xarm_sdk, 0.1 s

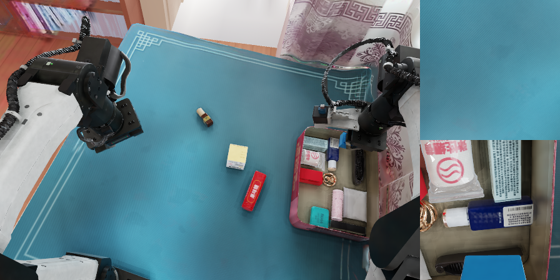R 454 -213 107, 5 0 -100, 100 1 5, 31. L 285 273 154, 14 2 -99, 68 -73 8, 50. Camera 94 18 699, 40 13 -91, 30 -95 0
right.set_servo_cartesian([453.9, -213.3, 107.2, 177.3, 0.1, 90.7])
right.set_gripper_position(278)
left.set_servo_cartesian([284.7, 273.3, 154.1, 175.4, -6.7, 43.6])
left.set_gripper_position(453)

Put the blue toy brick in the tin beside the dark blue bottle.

right.set_servo_cartesian([459.0, -229.8, 120.7, 174.3, 0.0, 93.9])
right.set_gripper_position(213)
left.set_servo_cartesian([284.7, 273.3, 154.3, 175.4, -6.7, 43.6])
left.set_gripper_position(451)
